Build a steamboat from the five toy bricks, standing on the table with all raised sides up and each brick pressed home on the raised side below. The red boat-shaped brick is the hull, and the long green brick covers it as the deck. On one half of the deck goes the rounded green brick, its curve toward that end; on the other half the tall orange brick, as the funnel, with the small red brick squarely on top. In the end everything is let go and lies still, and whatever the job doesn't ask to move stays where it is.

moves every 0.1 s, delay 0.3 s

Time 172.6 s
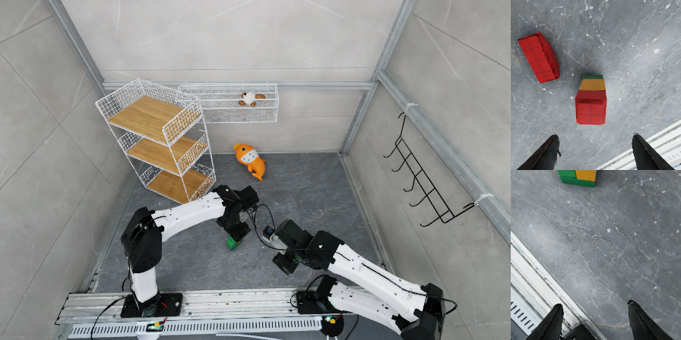C549 R524695316469593522562502579059 L482701340501600502571501429068

R499500504 L498501498
R498498504
R498499502
hold
hold
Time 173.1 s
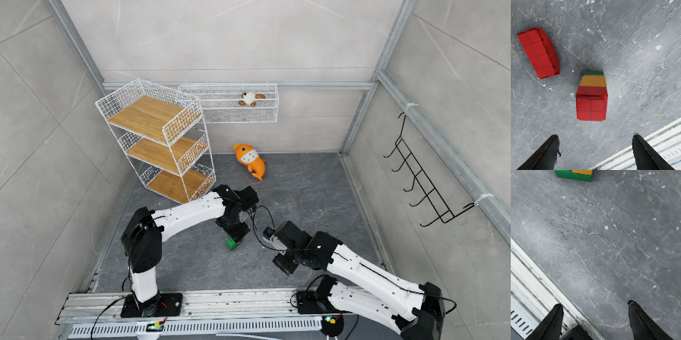C549 R525697317471593524562500578059 L481701339499600500572501430068

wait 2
L503506504501501499500
L506512508502501497500
L506524510502502497500
L505534509502504497500
L501541505501504499500
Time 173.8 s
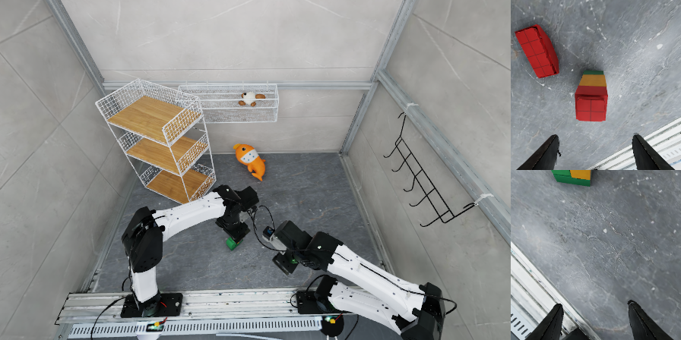C549 R524697317470592524562499578059 L481702339499600500572501430068

L500542504501504499500
L499534502501503500488
L497528500500502500488
L498517501500502500493
L498510501
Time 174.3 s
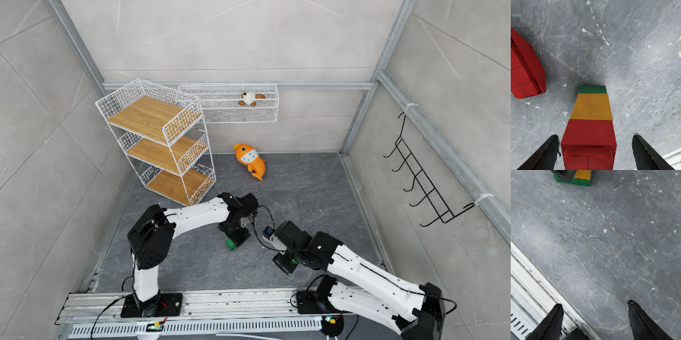C549 R524697317470592524562499578059 L481716339499600499570501429063

L499505502
L498504501
L498504500
L498504500
L497503500
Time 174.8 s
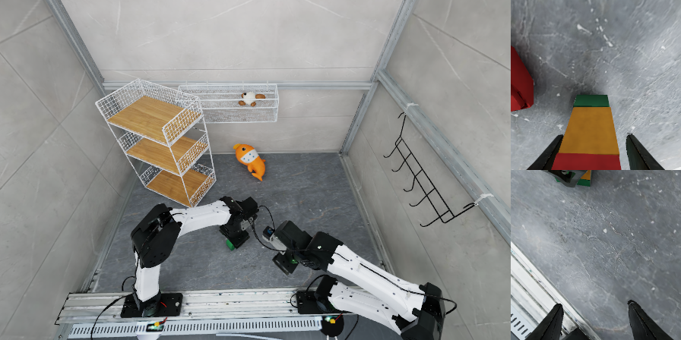C549 R524697317470592524562499578059 L481719339499600499570501429057

L498502500
hold
hold
hold
hold
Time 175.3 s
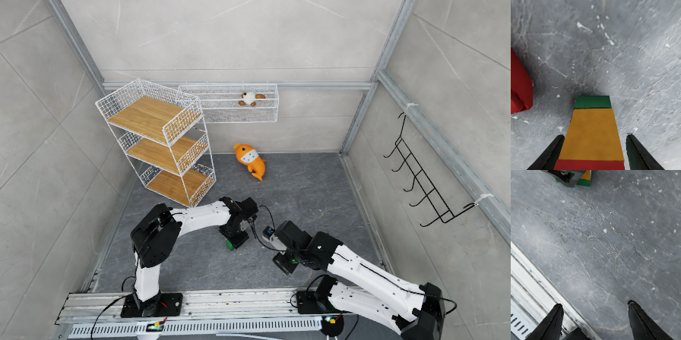C549 R524697317470592524562499578059 L480720340499600499569500428057

L500498500500500500460
L500496500500500500460
L500495500500500500463
L500495500500500500469
L500495500500500500469
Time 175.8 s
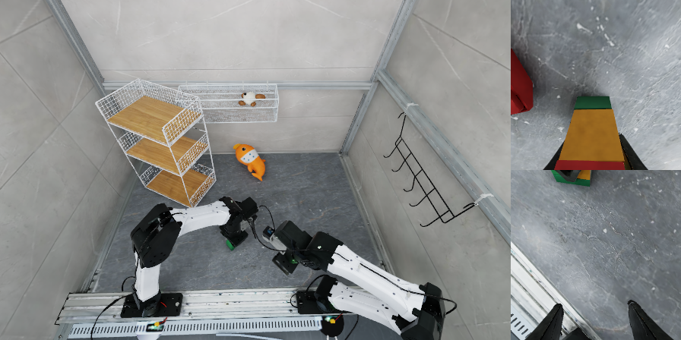C549 R524697317470592524562499578059 L481720340499600499569500428033

L500495500500500500469
L494482495498499503490
L489469491496498505490
L495454509497491504490
L501444528499484502490
L510450554503478498490
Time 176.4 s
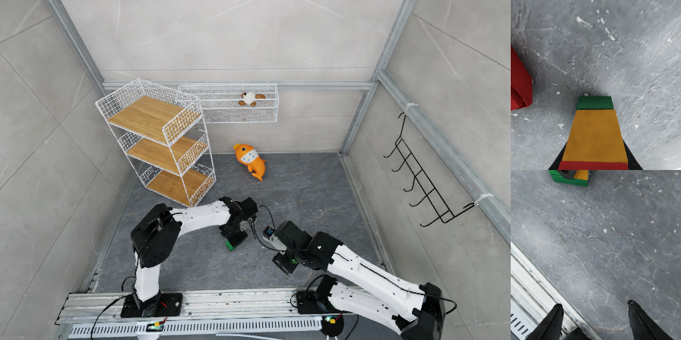C549 R524697317470592524562499578059 L479718338496600497569501428033

L511469567503475498490
L502499553500480501490
L495516537499485502490
L490521516497491503490
L492517509499495502490
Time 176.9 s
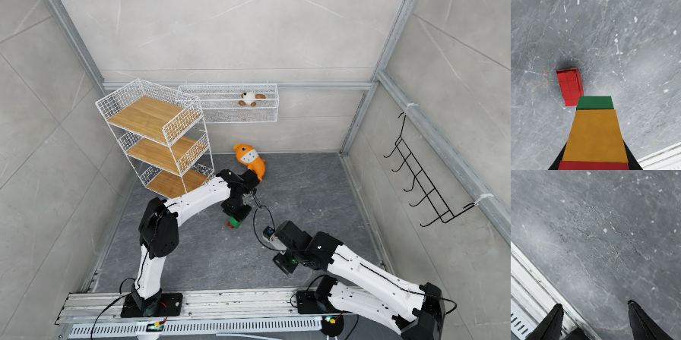C549 R524697317470592524562499578059 L485701361502600503583499445033

L496513507
L497512506
L498510506
L499507505
L501505504
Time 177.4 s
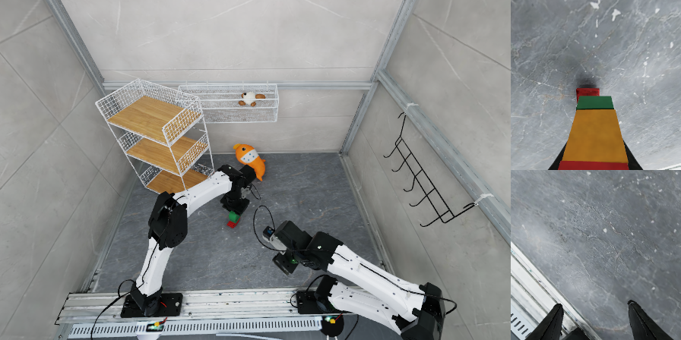C549 R524697317470592524562499578059 L481708365499600499587500450033

L501505502
L500505502
L500505501
L500504501
L500503501
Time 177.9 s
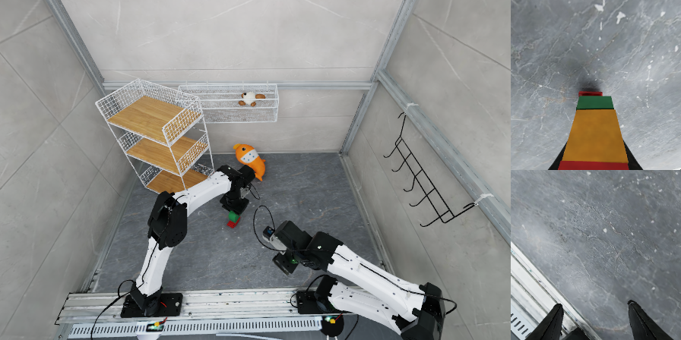C549 R524697317470592524562499578059 L481708366500600500587500451033

hold
hold
hold
hold
L497502499499501501490
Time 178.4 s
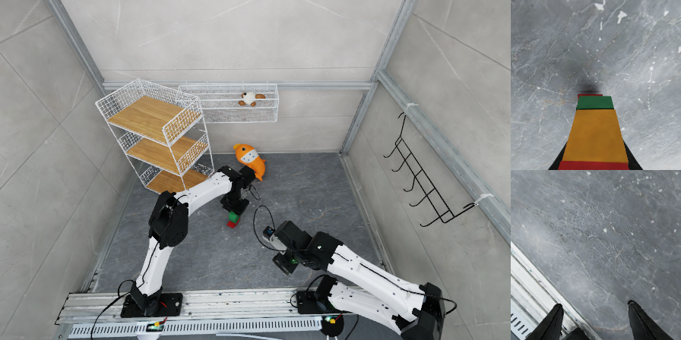C549 R524697317470592524562499578059 L481710366500600500587500451033

L494504497498502502490
L492507495497502502490
L490509493496503503490
L492507494497503502490
L495506496498503502490
L496506497498503502490
L497506498498503502490
L497508498498503502490
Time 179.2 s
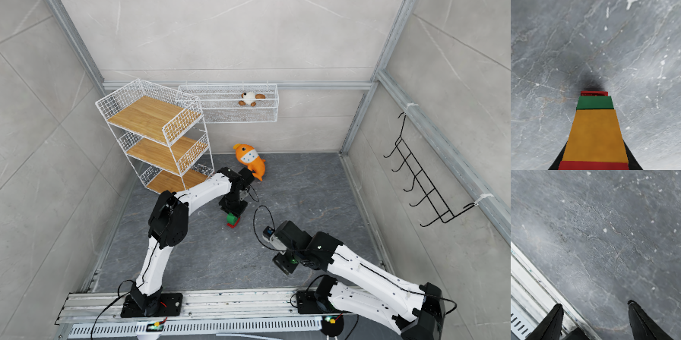C549 R524697317470592524562499578059 L478712364497600496587501450033

L497507498498503502490
L498506499498502501490
L498504499
L498504499
L498504499
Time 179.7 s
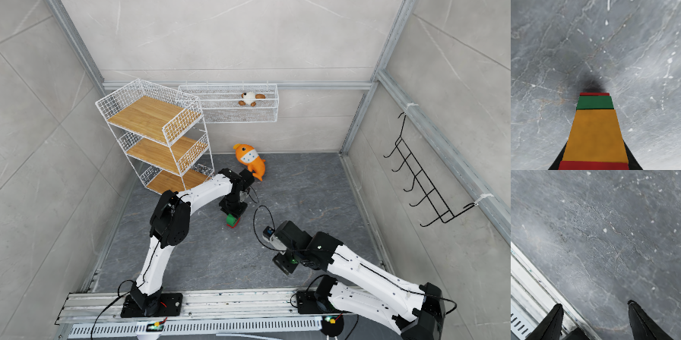C549 R524697317470592524562499578059 L478714364496600495586501449033

L498504499
L498504499
L498504499
L498504499
L498504498
L498504498
L498504498
L491507493497501501490
L484511488496502501490
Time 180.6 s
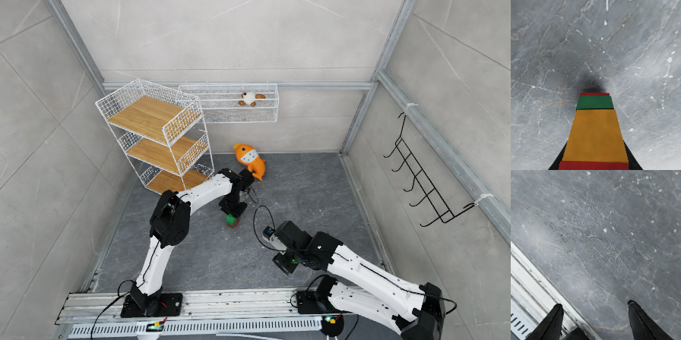C549 R524697317470592524562499578059 L478714364496600495586501448033

L482513485498500502490
L480515483499497504490
L481515482498497510490
L481517482497497515490
L481519483493502518490
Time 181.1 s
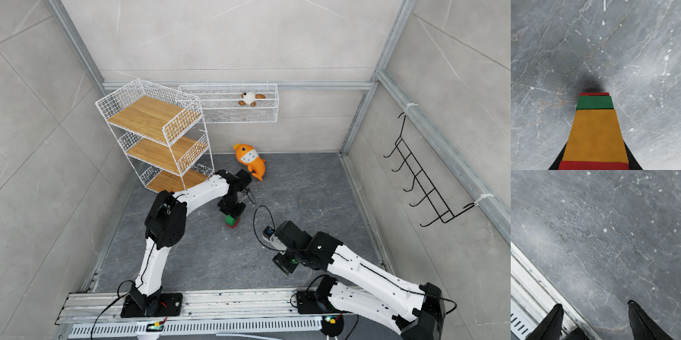C549 R524697317470592524562499578059 L477714364502600498585498447033

L480520484489506520490
L479524485485505516490
L479527484483504512490
L483533484487500506490
L486539486491496503490
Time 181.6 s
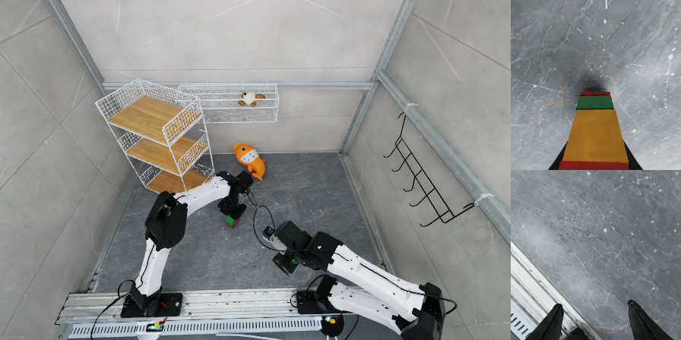C549 R524697317470592524562499578059 L478714364495600498584503446033

L484546481491497506490
L482552477490498510490
L481556476488499512490
L479561474486499514490
L479559474486499514490
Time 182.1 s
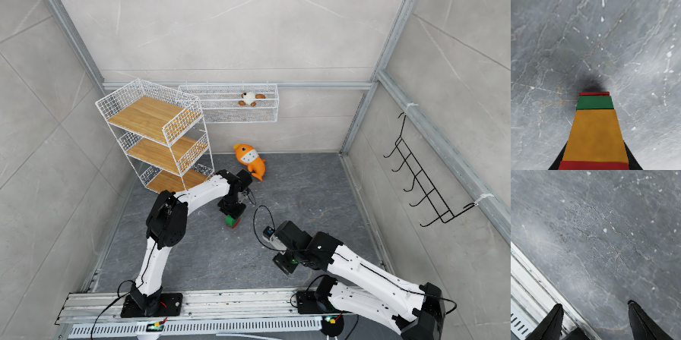C549 R524697317470592524562499578059 L477714364499600497584499445032

L480557475487499514490
L486540483491499510490
L492524491496500506490
L497511497500500503490
L502502503503500501490
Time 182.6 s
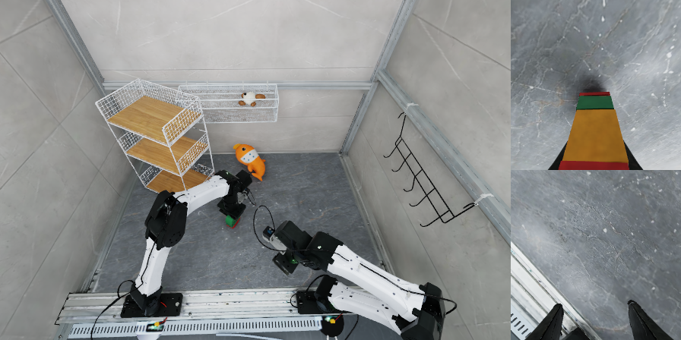C549 R524697317470592524562499578059 L477714363499600497584499446032

L501504501
L500504501
L500505501
L500505501
L500505501
L500505501
L500505501
L500505501
L500502501502500501528
L501499501502500501528
L500499501502500501525
L502494501
L500483498501500501500
L497475494500500502500
L500461498501500500500
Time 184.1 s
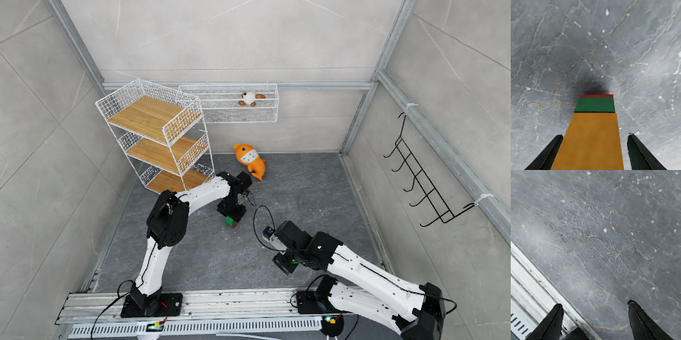C549 R524697317470592524562499578059 L477717363497600496584500446059

L505449504504500498500
L509433508516501490521
L508423507525502483521
L496432491533503477511
L490438484540504471500
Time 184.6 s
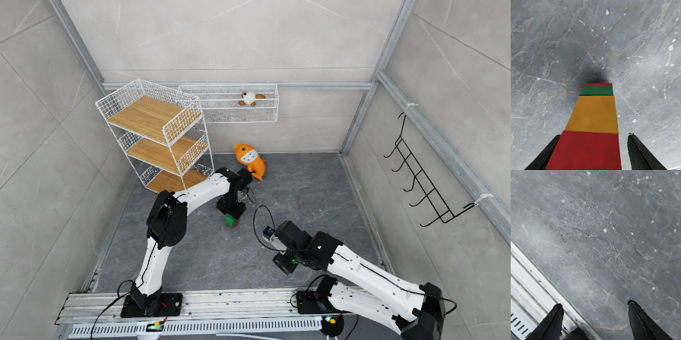C549 R524697317470592524562499578059 L477709364497600497584501446069

L480458472539505471500
L481470470538505472500
L483480473530504478500
L485484475523504483500
L497480491517503487500
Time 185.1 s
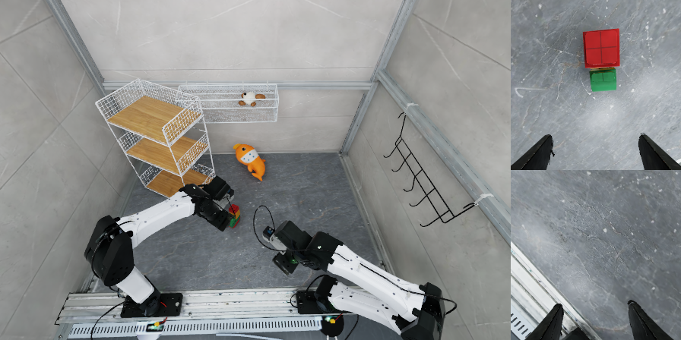C549 R524697317470592524562499578059 L463699348518595527583500444080

L505480501513502490500
L511479508510501492500
L512481508509501493500
L510482506508501494500
L509483505507501494500
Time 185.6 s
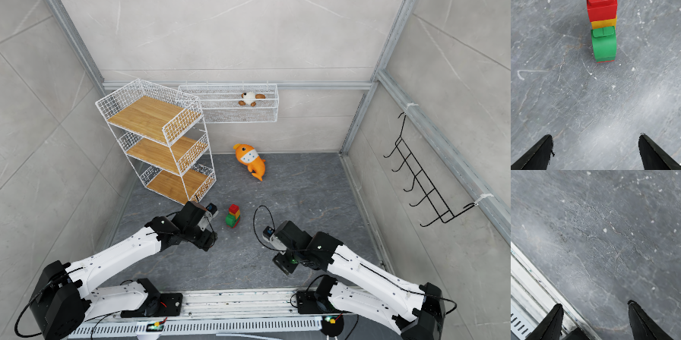C549 R524697317471592524562499578059 L457699340527588539581500442080

L507484505506500495500
L504488504505500496500
L503493502503500498500
L501497501
hold
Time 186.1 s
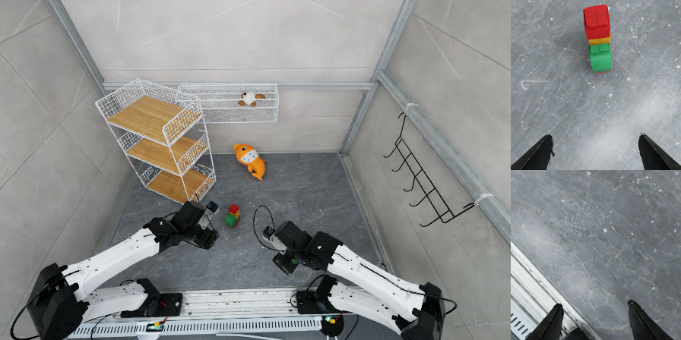C549 R524697317471592524562499578059 L459696341531584544581500441080

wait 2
R486498514506497508500
R472497529512494516500
R463500544519492523500
R457500552525489528500
R456498554528486531500
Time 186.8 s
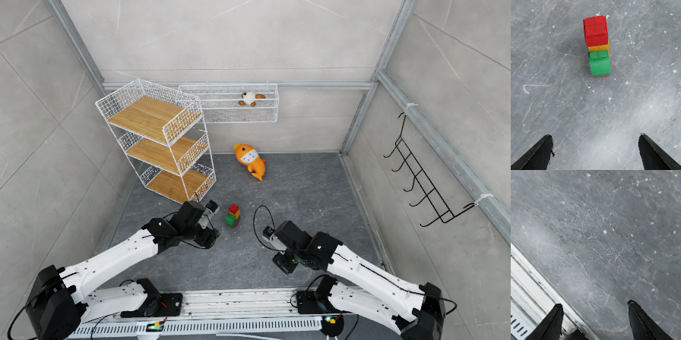C549 R523698319467591527562499578059 L459695342532583545581501441080

R456492554531485533500
R459491554530485532500
R462492552529485530500
R473504540519489522500
R483515528510493514500
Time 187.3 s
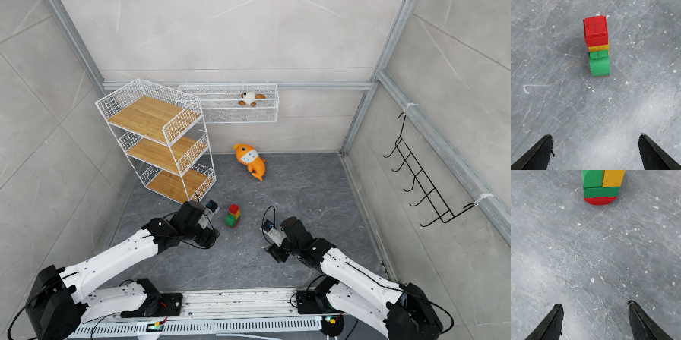C549 R514708336442571540557500582059 L459695342532583545581501441080

R486500518509495510500
R488489513510495508500
R489482510510496507500
R492486506507497506500
R495491504505497504500
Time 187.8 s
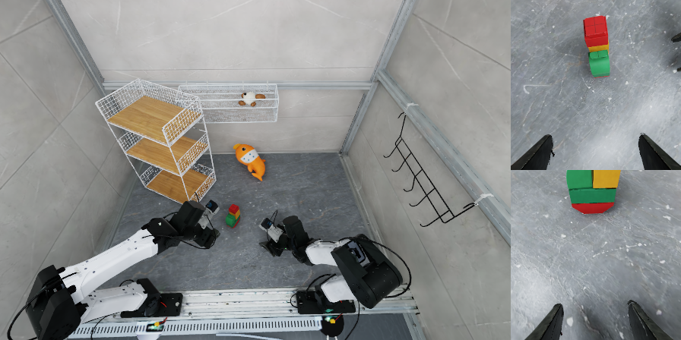C549 R510719344432562540553503585059 L459695342532583545581501441080

R496493502504497503500
R497496501502498502500
R498498500
hold
hold
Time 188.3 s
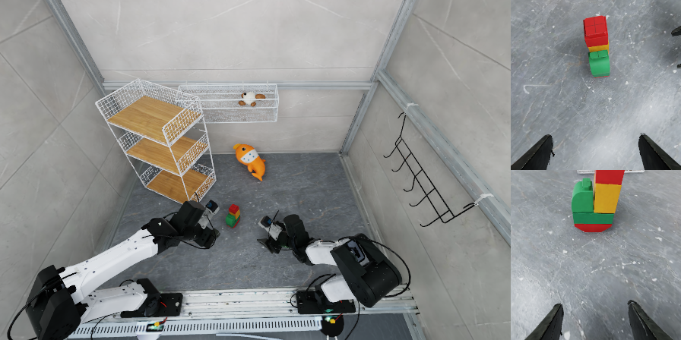C549 R508715346429556542551500586059 L459695342532583545581501441080

hold
hold
hold
hold
hold
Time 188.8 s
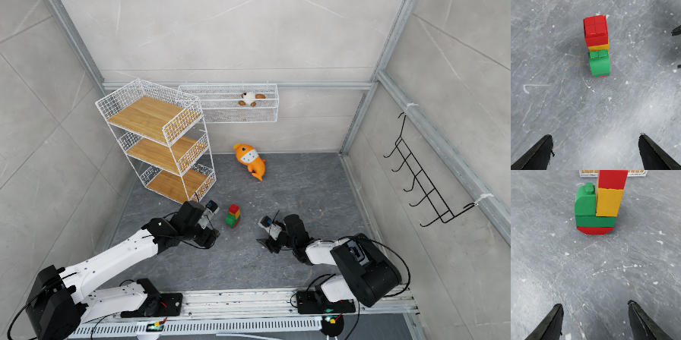C549 R508715346428555542550500586059 L459695341532584545581501441080

hold
hold
hold
hold
hold
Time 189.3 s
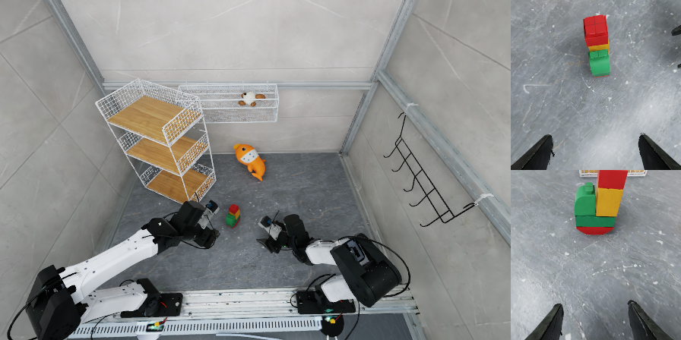C549 R508715346428555542550500586059 L459695341532584545581501441080

hold
hold
